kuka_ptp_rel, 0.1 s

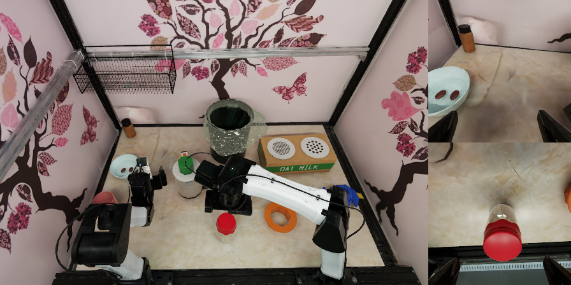R joints 61 111 108 -84 2 65, 184 20 185, 5 3 -100, -8 -100 -3, 91. L joints 0 90 22 48 -7 -4, 395 326 114, 94 13 -32, 14 -99 1, 91. Camera -132 62 905, 65 0 -76, -2 -100 -1

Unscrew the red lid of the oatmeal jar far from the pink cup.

R: PTP_REL {A1 0.22, A2 0.70, A3 1.08, A4 -0.70, A5 -0.48, A6 0.25}
